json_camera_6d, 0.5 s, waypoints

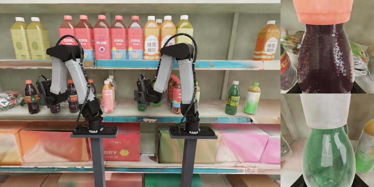R 11 5 983, -10 -11 99, 99 -2 10, 63. L -543 21 952, -38 -8 92, 92 -11 37, 62. Camera 391, 0 -96 -28
{"right": {"position": [0.011, 0.005, 0.983], "rotation": [-0.006, -0.994, -0.113, 0.995, -0.018, 0.101], "gripper": 0.063}, "left": {"position": [-0.543, 0.021, 0.952], "rotation": [-0.076, -0.991, -0.114, 0.923, -0.113, 0.367], "gripper": 0.062}}

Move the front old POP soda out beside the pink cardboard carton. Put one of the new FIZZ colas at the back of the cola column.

{"right": {"position": [0.119, 0.008, 0.901], "rotation": [0.070, -0.995, 0.068, 0.992, 0.063, -0.107], "gripper": 0.022}, "left": {"position": [-0.440, 0.013, 0.857], "rotation": [-0.198, -0.980, 0.032, 0.817, -0.147, 0.558], "gripper": 0.020}}
